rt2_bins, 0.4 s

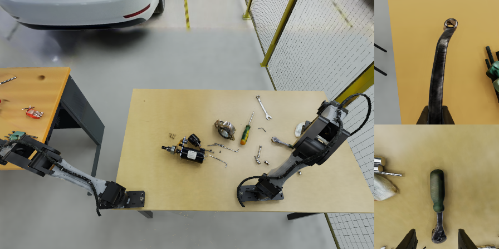R 221 -546 93, 0 1 -100, -87 49 1, 43. L 231 893 63, 22 74 -64, 96 -29 0, 14. Camera -185 38 957, 52 -3 -86, -5 -100 1

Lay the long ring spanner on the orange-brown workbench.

0 127 130 91 127 127 133 134 128 128 110 128 128 128 255
